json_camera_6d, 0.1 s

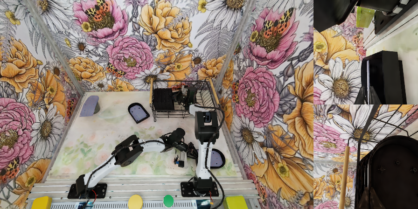R 103 -76 1024, -72 -34 61, 33 60 73, 3. L 247 314 821, 83 52 -19, -23 63 74, 9. Camera 890, -1 -64 -77
{"right": {"position": [0.103, -0.076, 1.024], "rotation": [0.612, -0.725, 0.317, 0.333, 0.599, 0.728], "gripper": 0.003}, "left": {"position": [0.247, 0.314, 0.821], "rotation": [-0.504, 0.575, -0.645, -0.229, 0.631, 0.741], "gripper": 0.009}}

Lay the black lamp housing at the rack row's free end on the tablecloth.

{"right": {"position": [0.104, -0.079, 1.020], "rotation": [0.606, -0.733, 0.309, 0.334, 0.587, 0.738], "gripper": 0.000}, "left": {"position": [0.244, 0.314, 0.821], "rotation": [-0.495, 0.570, -0.655, -0.237, 0.637, 0.734], "gripper": 0.008}}
